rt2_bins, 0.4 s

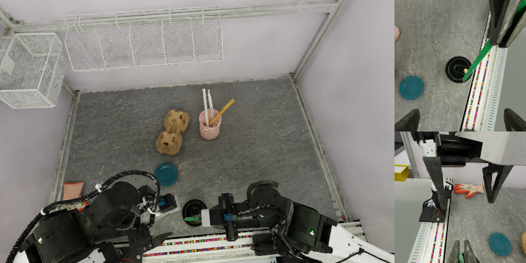R 88 -13 332, 4 95 -30, 100 -1 7, 6. L 104 79 315, 11 -59 -80, -96 -26 6, 90. Camera 54 -17 895, 43 -2 -90, -9 -100 -2

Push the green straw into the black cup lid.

0 127 128 130 113 126 132 241 128 128 128 128 128 128 4
